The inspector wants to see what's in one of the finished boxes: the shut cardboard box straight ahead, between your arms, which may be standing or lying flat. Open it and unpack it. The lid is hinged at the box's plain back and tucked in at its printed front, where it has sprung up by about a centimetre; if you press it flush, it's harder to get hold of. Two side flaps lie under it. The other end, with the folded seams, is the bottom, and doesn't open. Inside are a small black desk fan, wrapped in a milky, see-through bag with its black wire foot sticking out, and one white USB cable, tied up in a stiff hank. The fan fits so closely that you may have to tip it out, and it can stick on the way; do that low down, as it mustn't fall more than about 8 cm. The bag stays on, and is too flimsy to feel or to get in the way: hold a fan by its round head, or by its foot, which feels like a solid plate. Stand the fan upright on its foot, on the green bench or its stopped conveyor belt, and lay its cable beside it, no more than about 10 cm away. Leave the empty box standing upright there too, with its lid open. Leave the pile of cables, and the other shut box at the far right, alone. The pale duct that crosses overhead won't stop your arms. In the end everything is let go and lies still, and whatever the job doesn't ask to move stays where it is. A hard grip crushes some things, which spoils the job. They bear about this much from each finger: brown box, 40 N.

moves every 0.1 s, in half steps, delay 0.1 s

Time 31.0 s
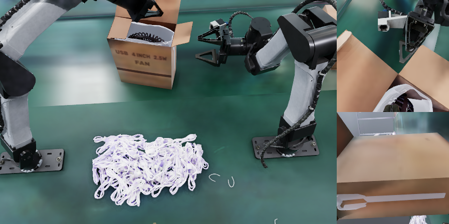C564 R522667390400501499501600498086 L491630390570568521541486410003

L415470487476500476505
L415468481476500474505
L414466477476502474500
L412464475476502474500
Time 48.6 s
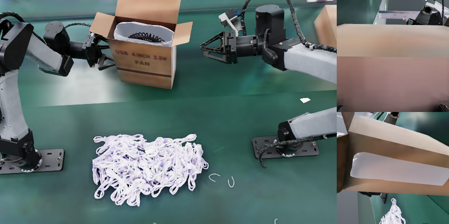C564 R524655376404525511527593524058 L457672388599500487500400502085

R481530506477506540518
R471520510481506541512
R473494512493506536507
R467480509501504532507
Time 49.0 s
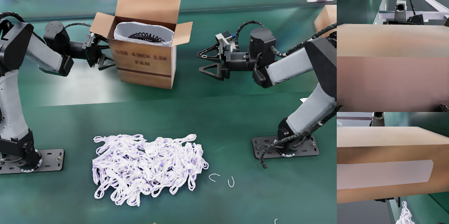C564 R522671376402516511516599499079 L457672388599500487500400502085

R467468513508506529507
R467478513508506523500
R473480514506506519500
R475472516511506515500
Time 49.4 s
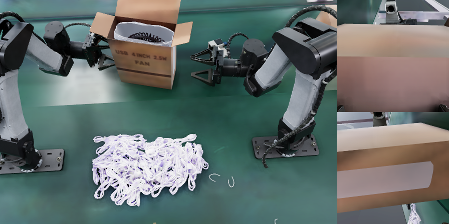C564 R517674376401507511507600493086 L457672388599500487500400502085

R476470518513504513500
R479474516511504509500
R481482514509504507500
R483484513508504505500
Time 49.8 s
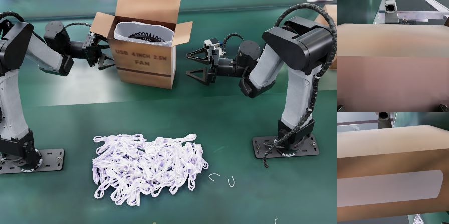C564 R513673377401503513503600494086 L457672388599500487500400502085

R481488510508502505500
R483488513508502505500
R487488511508502505500
R493484509508502505500
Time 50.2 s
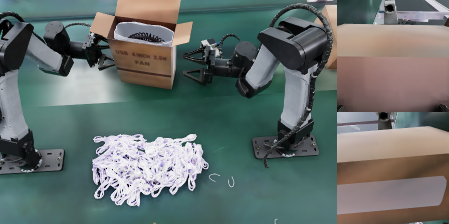C564 R511674378401503513502600494086 L457672388599500487500400502085

R497482508508502505500
R497482508508502505500
R497482508508502503500
R497482508508502503500
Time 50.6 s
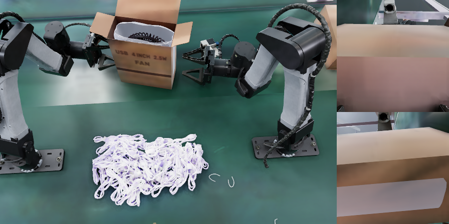C564 R510674378401503514502600495086 L457672388599500487500400502085

R498484506508500503500
R498486504506500502500
R500488502506500502500
R500490500
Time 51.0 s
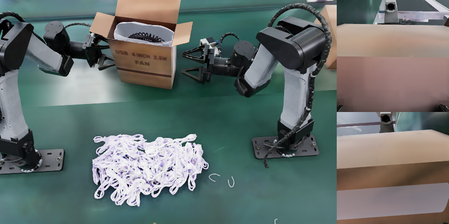C564 R510673379401502514501600496086 L457672388599500487500400502085

R500492498
R500492500
R500494500
R500494500
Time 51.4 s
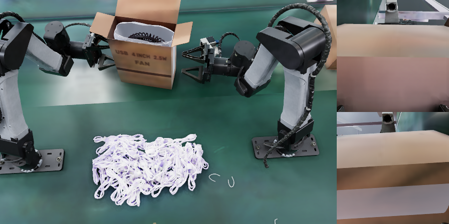C564 R510673379401501514501600497086 L457672388599500487500400502085

R500496500
hold
hold
hold
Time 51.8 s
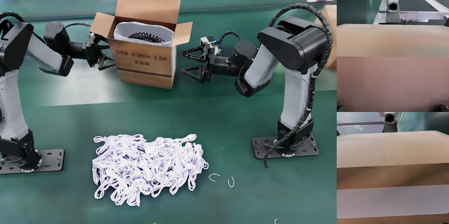C564 R510672379401501514500600498086 L457672388599500487500400502085

hold
R490502501
R482502504 L500500500500496500500
R473502506 L498500502
R473508508 L498500502500494500500
R479516508494502496500
R483524509493502493500 L504500496
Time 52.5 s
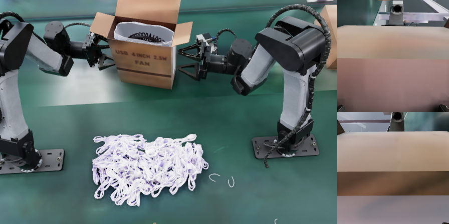C564 R506669379401498513498600502086 L457672389599500488500400502085

R483528509491502493500 L510500495
R489528507491502493500 L508500495
R488530505491502493500 L513500493
R485532507491502493500 L519500492
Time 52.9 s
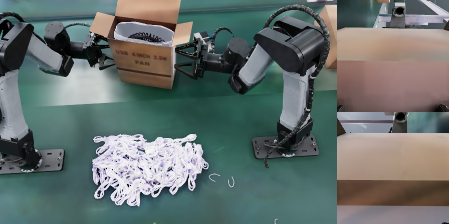C564 R504668380401497513498600503086 L457672389599500489500400502085

R485532507491502493500 L517500491
R485532507491502493500 L517500491
R485532507491502493500 L517500487
R485532507491502493500 L517500487
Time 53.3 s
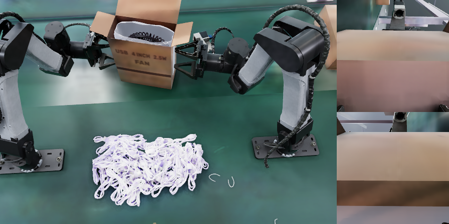C564 R504668380401497513498600503086 L457672390600500491500400502085

R488532505491502493500 L517500485
R488532505491502493500 L517500485
R488532505491502493500 L517500483
R488532505491502493500 L517500483
R488532505491502493500 L517500483
R488532505491502493500 L517500483
R488532505491502493500 L517500483
R488532505491502493500 L517500483
R488532505491502493500 L517500483
R488532505491502493500 L517500483
R494532505491502493500 L511500485
R498532504491502493500 L507500487
R500532504491502493500 L505500486
R506532502491502493500 L501500486
R512532501489502493500 L497500488
R514532501491502493500 L495500490
R512532499489500493500 L495500490
R508532497491500493500 L497500488
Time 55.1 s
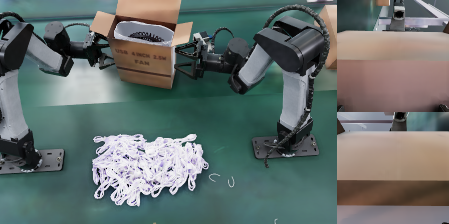C564 R504668380401497513498600502086 L457672390600500491500400502085

R508530497491500493500 L499500488
R508530497491500493500 L499500488
R508530497491500493500 L497498490
R508528499491500493500 L499496494
R504524498492500495500 L498494496
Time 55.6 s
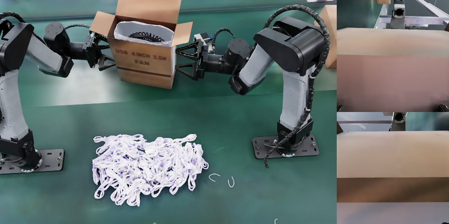C564 R504669380401498514499600501086 L457673389600500490500400503085

R502518498494500496500 L500494498
R500510498 L500494498
L500494498
L500494500
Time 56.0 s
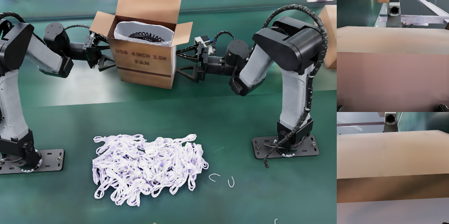C564 R505672380401501514501600498086 L457673389599500490500400503085

L500494500
L500494500
L500494502
L500494502
L500494500
R494498501 L506496500
R488498503 L510496499
R486498503 L510500501
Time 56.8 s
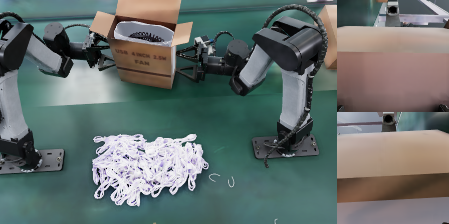C564 R505672380401502514501600498086 L457672389599500489500400502085

R483496507 L514500501
R477496506 L520500500
R477498506 L520500500
R483500509 L518502499
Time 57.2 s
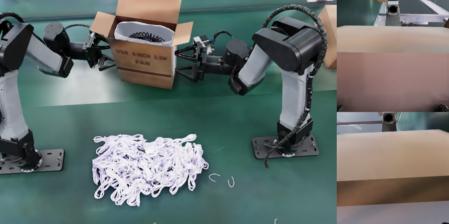C564 R504672380401501513501600498086 L457672388599500489500400502085

R485500509 L518502499
R485500507 L518502499
R485500507 L518502499
R485500507 L518502499
R485500507 L516502499
R485500507 L516502499
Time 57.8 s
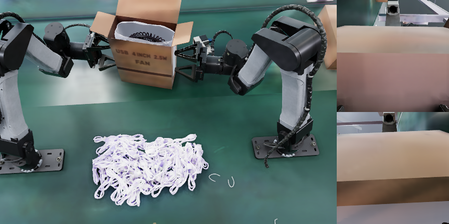C564 R504672380401501514501600498086 L457672388599500489500400502085

R485500507 L516502499
R485500507 L516502499
R485500507 L516502499
R485500507 L516502499
R485500507 L516502499
R485500507 L516502499
R483492493514498499500 L515494485512502497500
R478486478528494496500 L514488471527506494500
R477482464541494493500 L511484459541508493500
R476478450549492492500 L508480450553508490500
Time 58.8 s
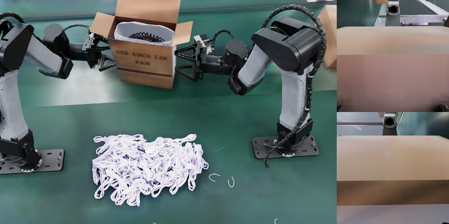C564 R504672380401502516503600507086 L456672387600499491499400496085

R478480450553490492500 L510480455559508491500
R477482460557488493500 L511482465563508489500
R480484472559488493500 L512484475563508491500
R480486476559488491500 L512486481565506489500
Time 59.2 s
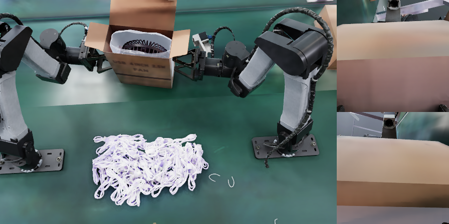C564 R503670377401502514506596529086 L455670382599499488496403476085

R481492492557484491500 L514490497567504491500
R483500511555482490500 L517496511567504493500
R484504529553480490500 L520502526565502495500
R485508539553482490500 L521508536562500497500
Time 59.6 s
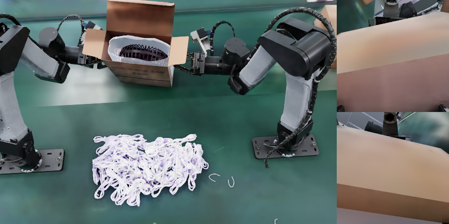C564 R502670377400503508507584554086 L455669382599500486492414450085

R486514545553480490500 L525516538560502499500
R488522545553480488500 L527522540558502501500
R490526549553478488500 L530528545558502505500
R490530547553476488500 L532534545558502507500
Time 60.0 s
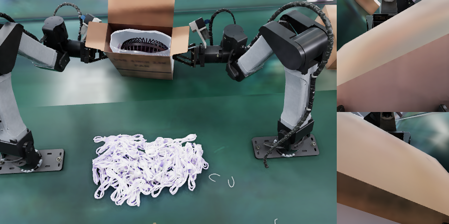C564 R503671387400506503507567574086 L456670389599503488493432427085

R490534549551476488500 L536542545555502511500
R490536549551476488500 L537552543553500512500
R492546551549478486500 L540570545549500516500
R496558552544480484500 L542586548545498518500
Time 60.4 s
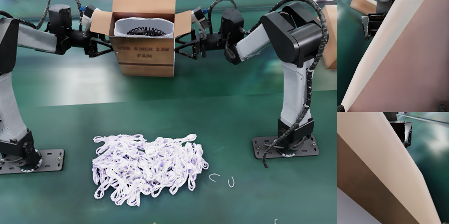C564 R504673399401510497501543590086 L457668398599507490494458410085

R494554526527484486500 L539586535529496518500
R496556526523488486500 L537590537524492522500
R496554526521490486500 L537592539520488524500
R497550534523492488500 L539592543520488526500
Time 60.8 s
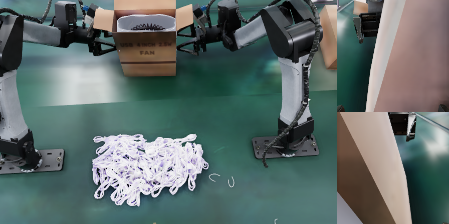C564 R505677406402515490494525597086 L459671403599509490492476403085

R496546526517496487500 L535590537516488525500
R495546518515498489500 L534590531514488523500
R493544511513498491500 L532588525512488521500
R491542511513498493500 L530588521510488519500
